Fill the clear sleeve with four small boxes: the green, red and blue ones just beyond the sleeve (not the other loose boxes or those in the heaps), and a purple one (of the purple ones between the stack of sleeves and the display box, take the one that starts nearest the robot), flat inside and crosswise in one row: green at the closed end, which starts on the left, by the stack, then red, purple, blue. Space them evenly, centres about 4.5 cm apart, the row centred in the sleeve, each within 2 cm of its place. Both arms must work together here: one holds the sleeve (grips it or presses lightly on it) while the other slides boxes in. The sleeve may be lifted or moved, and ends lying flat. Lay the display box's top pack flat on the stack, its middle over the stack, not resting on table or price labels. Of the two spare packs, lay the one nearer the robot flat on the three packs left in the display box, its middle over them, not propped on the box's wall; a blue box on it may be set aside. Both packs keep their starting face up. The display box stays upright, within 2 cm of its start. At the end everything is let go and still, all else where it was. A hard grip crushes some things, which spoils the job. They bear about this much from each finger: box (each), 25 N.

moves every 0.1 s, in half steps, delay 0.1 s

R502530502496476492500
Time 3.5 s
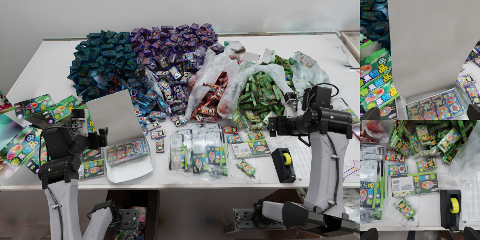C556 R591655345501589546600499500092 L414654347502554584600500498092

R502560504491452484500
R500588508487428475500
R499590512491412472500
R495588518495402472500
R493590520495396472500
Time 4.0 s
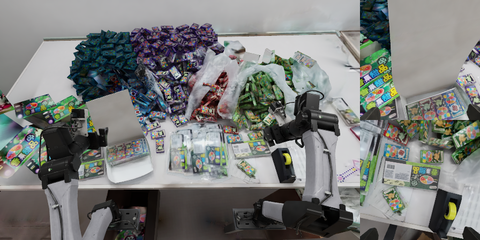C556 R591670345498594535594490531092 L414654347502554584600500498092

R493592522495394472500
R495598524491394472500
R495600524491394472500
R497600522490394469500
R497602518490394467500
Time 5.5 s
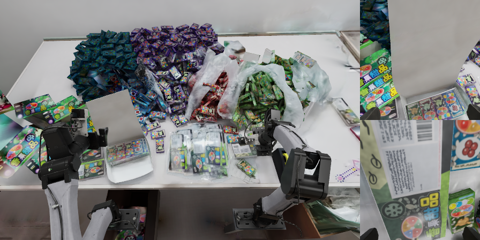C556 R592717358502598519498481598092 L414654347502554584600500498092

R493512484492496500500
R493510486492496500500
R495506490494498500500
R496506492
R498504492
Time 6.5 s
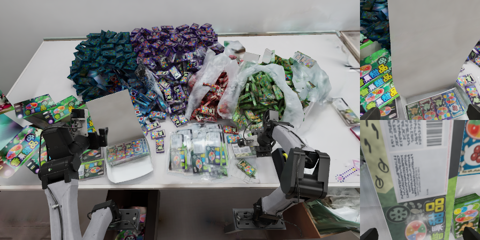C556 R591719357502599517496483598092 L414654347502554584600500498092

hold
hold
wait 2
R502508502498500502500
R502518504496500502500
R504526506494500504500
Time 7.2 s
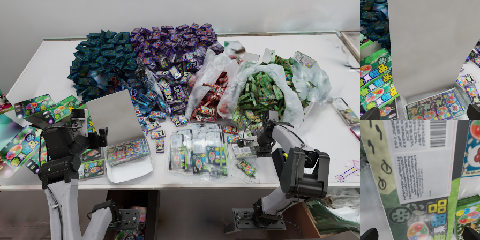C556 R591720356501599515496485599092 L414654347502554584600500498092

R507526510494502504500
R509512514
R507498518
R507488522508500500500
R507488520508500500500
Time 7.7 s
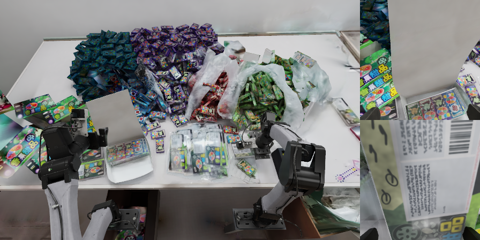C556 R590725355500600508496492600092 L414654347502554584600500498092

R507488520508500500500
R507488520508500500500
R507490520508500500500
R505492516506500500500
R501496512
R500498508
R498500504
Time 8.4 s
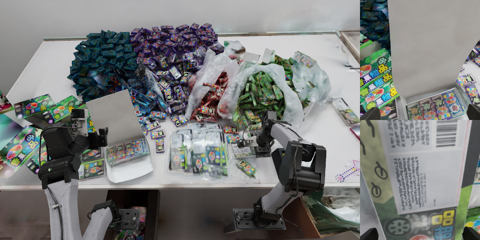C556 R591724357501599511495489599092 L414654347502554584600500498092

R498500504
hold
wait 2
R484498503500496502500
R470500506500490500500
R459500510500486500500
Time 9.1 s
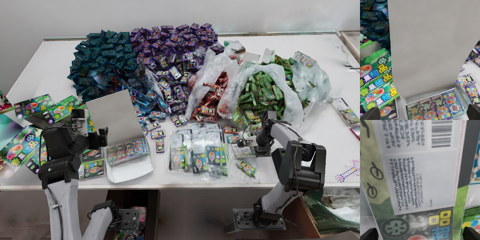C556 R591723358500599512495488599092 L414654347502554584600500498092

R453500510500484500500
R466500506500488500500
R480500503
R490506501498498500500
R492510500496498500500
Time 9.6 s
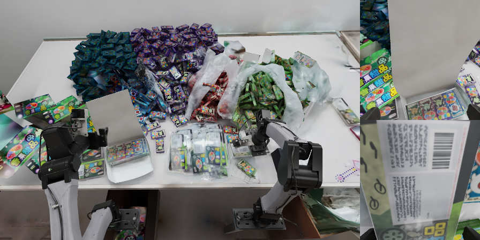C556 R586724359499599512489488599092 L414654347502554584600500498092

R492516500
R492516500494498500500
R492510500
R490506499
R490502497
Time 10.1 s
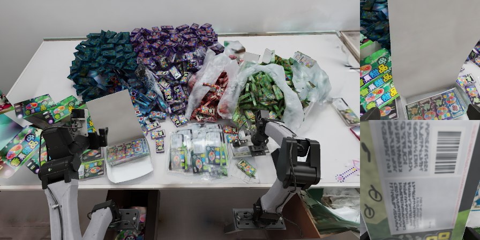C556 R586726359499600509489491599092 L414654347502554584600500498092

R490500497
R490500497
R490500497
R492500498
R496500498
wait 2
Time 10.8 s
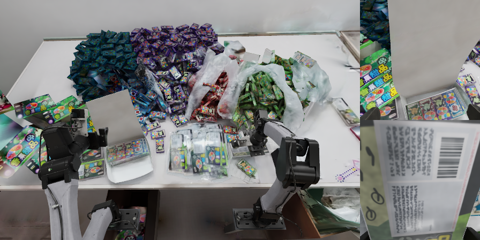C556 R585726359499600509488491599092 L414654347502554584600500498092

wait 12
R502500498500500500493
R502500498500500500493
R502500498500500500495
hold
hold
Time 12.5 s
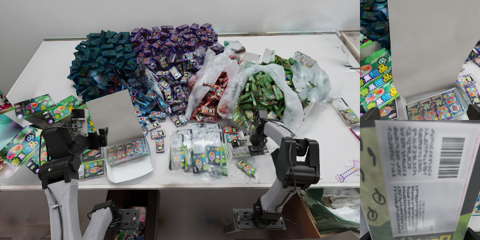C556 R585726359499600509488491599088 L414654347502554584600500498092

R502500498500500500507
R498478498
R496456498
R470430496
R446412497
R402426489
R375448480504504498500
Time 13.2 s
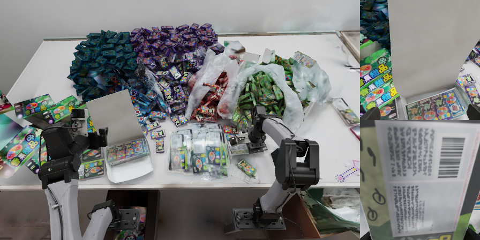C556 R579719359499600508486492599088 L414654347502554584600500498092

R361474473504508498500
R361484477504512498500
R367484485506516498500
R368482491508518498500
R364490493506518498500
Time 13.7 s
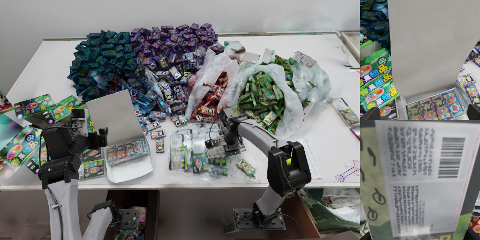C556 R546714355500599510482490598088 L414654347502554584600500498092

R366502489502518496500
R366506487502518496500
R368502489502516496500
R398518491502516496500
R428536494502514496500
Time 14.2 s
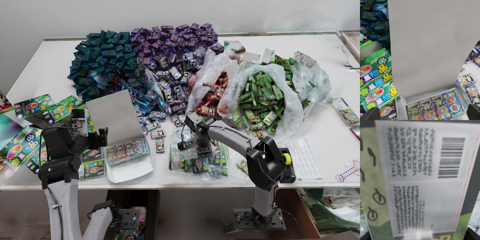C556 R518714352501599511484489598088 L414654347502554584600500498092

R472548497500514496500
R488546505502510498500
R491528514506508500500
R491518512506504502500
R496518508
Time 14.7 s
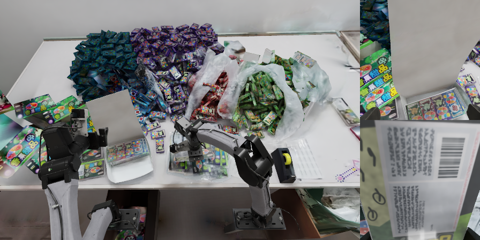C556 R513719351503599510488490599088 L414654347502554584600500498092

R496516504
R498516504
R498516504
R500516502
R500514500
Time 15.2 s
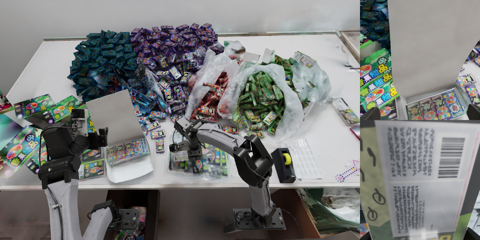C556 R512720352503599512489489599088 L414654347502554584600500498092

R500508498
hold
hold
hold
hold
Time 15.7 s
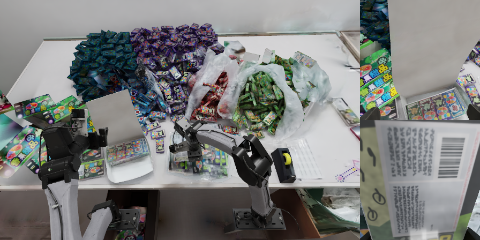C556 R512722352503599512489488599088 L414654347502554584600500498092

hold
R500498500500500500514 L473530485494496502494
L446560467488494505494
R500482500504500502500 L422596450482492507482
R500466500506500506500 L423608442478498509485
R500446500511500511500 L429606436480504509492
R500422502515500515500 L433602439481508511500
